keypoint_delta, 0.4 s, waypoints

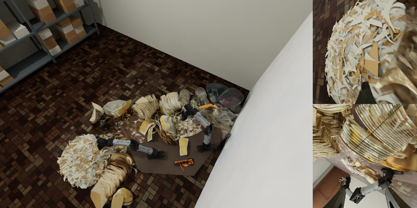R 265 1683 921, -69 72 -3, 55 51 -66, 61. L -653 1777 602, -72 69 4, 53 51 68, 1. Camera 1973, 0 83 55, 100 0 0

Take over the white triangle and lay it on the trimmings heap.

R500500500496497502502502497 L499501504497497495502501501
